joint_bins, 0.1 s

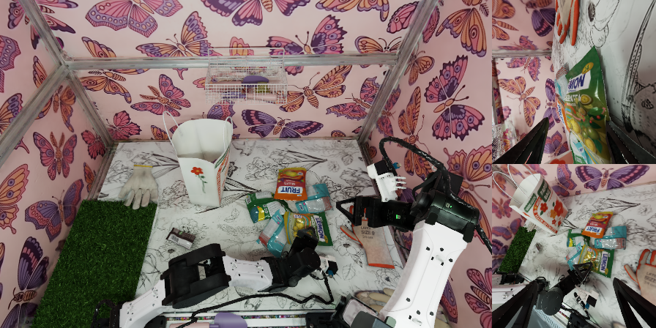R joints -34 66 83 -90 -49 -35, 223 -303 315, 59 52 -62, 30 -85 -42, 94. L joints -77 136 86 21 -40 71, 250 -241 49, 79 -49 -38, -32 20 -93, 69. Camera -112 -30 898, 63 -1 -78, -2 -100 0

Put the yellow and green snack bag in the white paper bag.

128 128 128 128 128 128 255 129 129 130 128 130 129 191
